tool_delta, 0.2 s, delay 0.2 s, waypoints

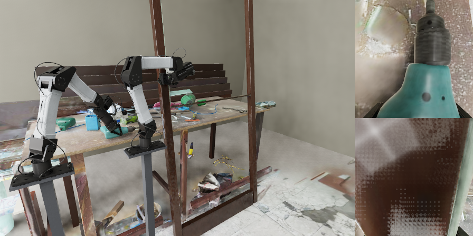R -85 126 1171, -53 24 81, 84 7 53, 62. L -351 417 1066, 47 83 30, 50 3 -86, 70. Camera 444, 0 30 96, 100 0 0

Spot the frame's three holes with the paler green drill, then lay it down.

R500500500500500501473 L474513507494495498480
